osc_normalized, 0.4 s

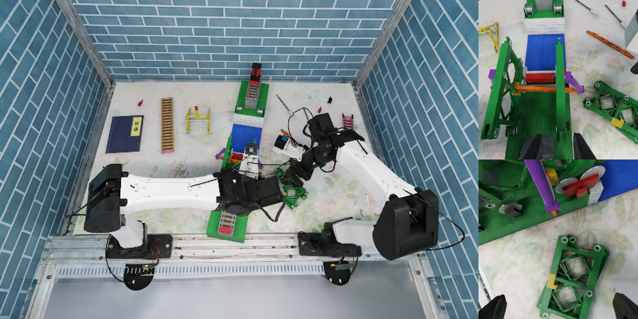R 215 -172 132, 8 49 -87, 87 -47 -18, 92. L 175 -33 197, 76 -14 -64, -20 -98 -2, 28. Camera -171 13 890, 49 -3 -87, -1 -100 2

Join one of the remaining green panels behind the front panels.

[-0.066, -0.108, -0.159, -0.349, 0.077, -0.154, -1.00, -0.002, -0.003, 0.005, -0.015, 0.006, 0.003, 0.39]
